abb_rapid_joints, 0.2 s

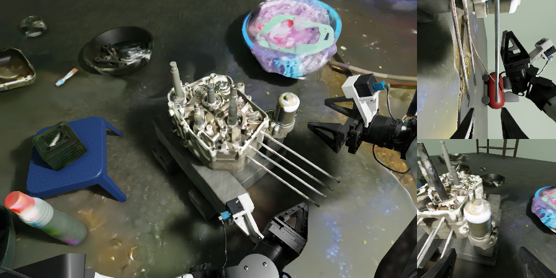R joints -24 92 70 -31 -72 -52, 391 -189 265, 56 79 -24, 82 -58 1, 77. L joints -75 75 23 46 -39 -87, 192 -127 214, 80 -59 -8, -1 -14 99, 33. Camera -15 -7 738, 58 10 -81, 6 -99 -8
T_ROB_R: MoveAbsJ [-24.4,92.3,70.2,-30.8,-72.5,-52.1], vmax, fine, tool0;
T_ROB_R: g_MoveTo 77.4;
T_ROB_L: MoveAbsJ [-75.5,74.7,22.6,46.5,-38.7,-87.4], vmax, fine, tool0;
T_ROB_L: g_MoveTo 33.3;

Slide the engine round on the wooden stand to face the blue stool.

T_ROB_R: MoveAbsJ [-24.3,93.2,69.7,-30.3,-77.2,-52.0], vmax, fine, tool0;
T_ROB_R: g_MoveTo 77.9;
T_ROB_L: MoveAbsJ [-77.2,80.8,23.0,57.1,-43.5,-87.0], vmax, fine, tool0;
T_ROB_L: g_MoveTo 34.0;
